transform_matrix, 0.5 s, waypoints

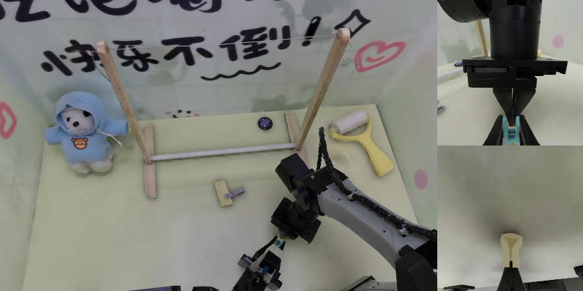R 170 -179 35, -22 24 -95, -65 -76 -4, 2. L 145 -156 71, 76 -64 -11, -65 -76 -2, 19. Camera 32 -18 852, 43 -2 -90, -7 -100 -1
right matrix: 0.732 -0.646 -0.215 0.170 -0.603 -0.762 0.237 -0.179 -0.317 -0.043 -0.947 0.035; gripper: 0.002
left matrix: 0.066 -0.650 0.757 0.145 -0.087 -0.760 -0.644 -0.156 0.994 -0.024 -0.107 0.071; gripper: 0.019

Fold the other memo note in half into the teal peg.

right matrix: 0.733 -0.646 -0.214 0.170 -0.602 -0.762 0.238 -0.179 -0.317 -0.045 -0.947 0.035; gripper: 0.000
left matrix: 0.067 -0.652 0.755 0.144 -0.079 -0.758 -0.648 -0.156 0.995 -0.017 -0.102 0.073; gripper: 0.023
